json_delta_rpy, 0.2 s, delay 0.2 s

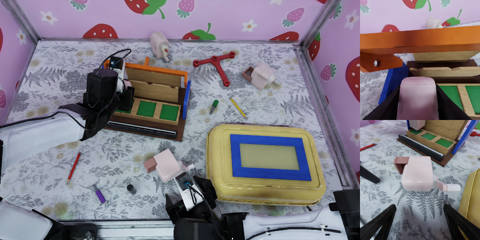R 124 -30 39, 71 41 -58, 51 -86 1, 90. L 426 162 108, 81 -9 -59, -18 -98 -10, 56. Camera 0 -3 696, 47 -3 -88, -2 -100 3

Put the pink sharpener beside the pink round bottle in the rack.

{"left": {"position": {"x": -3.7, "y": -0.3, "z": -0.7}, "rotation": {"roll": 0.1, "pitch": -0.1, "yaw": 0.0}, "grip": 0.16}}
